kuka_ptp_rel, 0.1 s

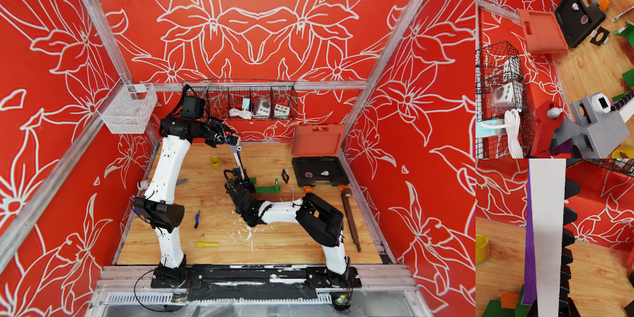R joints 59 116 67 31 60 0, 381 40 159, 99 -5 -15, -1 -96 27, 18. L joints -14 110 136 -69 35 99, 416 92 376, 42 -71 -56, -56 28 -78, 27. Camera -138 59 881, 65 1 -76, 0 -100 -1

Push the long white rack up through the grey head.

R: PTP_REL {A1 0.10, A2 0.66, A3 -0.52, A4 2.55, A5 0.32, A6 0.02}
R: GRIP(0.0)
L: PTP_REL {A1 0.18, A2 1.33, A3 2.37, A4 -1.46, A5 0.48, A6 0.16}
L: GRIP(27.1)
